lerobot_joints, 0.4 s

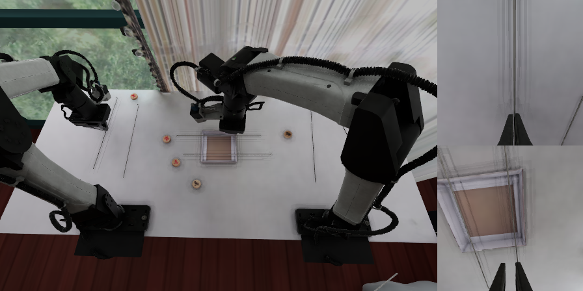R joints 49 114 92 -66 0 -37, 255 -21 85, 2 4 -100, 100 -9 2, 11. L joints 18 102 64 -54 0 19, 281 400 31, -4 -1 -100, -1 -100 1, 2. Camera -38 2 614, 41 2 -91, 2 -100 -1
{"right_j1.pos": 48.5, "right_j2.pos": 113.5, "right_j3.pos": 92.1, "right_j4.pos": -66.2, "right_j5.pos": -0.2, "right_j6.pos": -36.6, "right_grip.pos": 12, "left_j1.pos": 17.8, "left_j2.pos": 101.6, "left_j3.pos": 63.8, "left_j4.pos": -54.3, "left_j5.pos": 0.2, "left_j6.pos": 18.6, "left_grip.pos": 2}

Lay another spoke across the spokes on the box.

{"right_j1.pos": 42.0, "right_j2.pos": 104.1, "right_j3.pos": 79.0, "right_j4.pos": -64.5, "right_j5.pos": -0.1, "right_j6.pos": -32.1, "right_grip.pos": 25, "left_j1.pos": 10.3, "left_j2.pos": 94.0, "left_j3.pos": 65.3, "left_j4.pos": -61.2, "left_j5.pos": 0.5, "left_j6.pos": 10.8, "left_grip.pos": 0}
